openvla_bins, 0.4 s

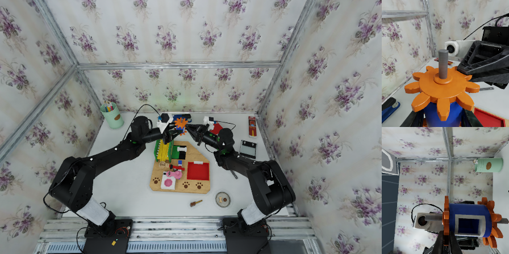R -14 -1 764, -87 -46 19, -15 61 78, 5. L -59 6 796, 90 -23 37, 41 73 -55, 43. Camera 887, 0 -64 -77

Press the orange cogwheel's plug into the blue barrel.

135 125 117 138 126 131 58 128 128 128 128 128 128 0
